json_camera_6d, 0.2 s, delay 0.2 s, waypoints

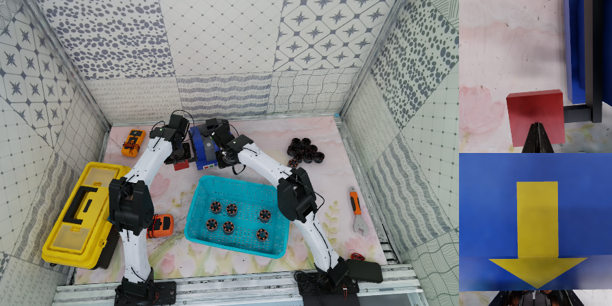R -8 30 1082, -10 18 98, 96 -23 14, 43. L -201 23 1045, -5 29 96, 98 -16 11, 2. Camera 995, -1 -56 -83
{"right": {"position": [-0.008, 0.030, 1.082], "rotation": [-0.247, -0.957, 0.149, 0.964, -0.227, 0.141], "gripper": 0.043}, "left": {"position": [-0.201, 0.023, 1.045], "rotation": [-0.184, -0.944, 0.275, 0.981, -0.161, 0.105], "gripper": 0.002}}

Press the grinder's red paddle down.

{"right": {"position": [-0.009, 0.025, 1.079], "rotation": [-0.250, -0.957, 0.149, 0.963, -0.229, 0.144], "gripper": 0.032}, "left": {"position": [-0.201, 0.029, 1.056], "rotation": [-0.193, -0.942, 0.275, 0.980, -0.169, 0.108], "gripper": 0.002}}
